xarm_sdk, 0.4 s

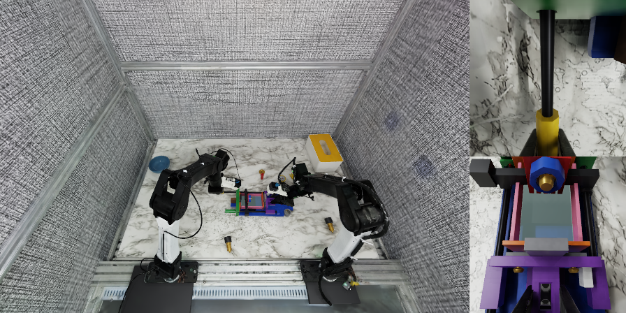R 292 -123 52, 1 72 -69, 100 -1 0, 22. L 345 141 46, 3 -4 -100, -100 1 -3, 16. Camera -138 52 897, 64 0 -77, 0 -100 -1
right.set_servo_cartesian([292.0, -123.2, 52.1, 179.9, -46.4, 89.3])
right.set_gripper_position(199)
left.set_servo_cartesian([344.6, 140.5, 45.5, -178.5, -2.1, -90.8])
left.set_gripper_position(141)

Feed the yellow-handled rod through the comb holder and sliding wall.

right.set_servo_cartesian([291.9, -122.7, 52.1, 180.1, -46.2, 88.9])
right.set_gripper_position(0)
left.set_servo_cartesian([344.5, 131.9, 46.0, -178.7, -2.7, -91.1])
left.set_gripper_position(125)
